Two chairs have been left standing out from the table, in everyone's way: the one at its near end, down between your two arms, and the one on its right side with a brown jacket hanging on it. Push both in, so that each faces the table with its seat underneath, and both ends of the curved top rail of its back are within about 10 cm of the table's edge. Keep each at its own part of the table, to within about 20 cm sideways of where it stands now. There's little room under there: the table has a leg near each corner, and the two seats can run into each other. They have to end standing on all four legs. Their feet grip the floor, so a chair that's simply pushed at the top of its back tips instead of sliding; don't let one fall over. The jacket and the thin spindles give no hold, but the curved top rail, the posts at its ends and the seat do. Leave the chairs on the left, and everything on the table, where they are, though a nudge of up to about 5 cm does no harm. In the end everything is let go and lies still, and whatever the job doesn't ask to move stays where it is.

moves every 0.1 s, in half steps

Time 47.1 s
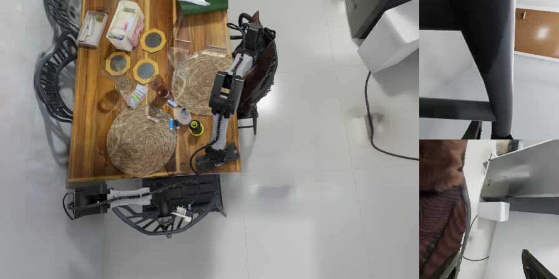C575 R538760430550556566550419531069 L426775212513524404517404478018

L520616590555486484490
L520616588555486484490
L520616586555486484490
L520618586557484484490
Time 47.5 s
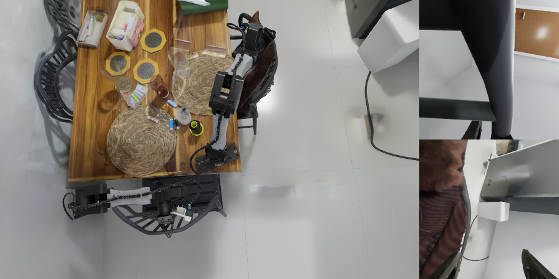C575 R538760430550556566550419531069 L426775212513524404517404479018

L520618586557484484490
L520618586555484484490
L520618586555484484490
L520618586557486484490
L520618586557486484490
L500500500500500500490
hold
L502506496
L504508500
L510502507
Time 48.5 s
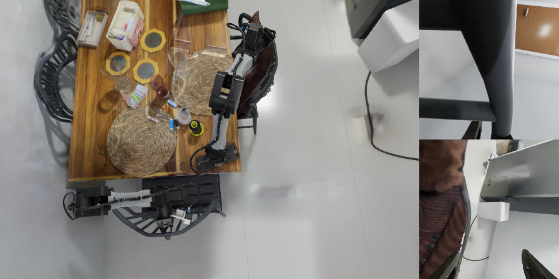C575 R538760430550556566550419531069 L424777209510525404517404477018

L515496517502494498490
L520492523500492498490
L518492523500492498490
L519502513504490498490
L522512504508490497490
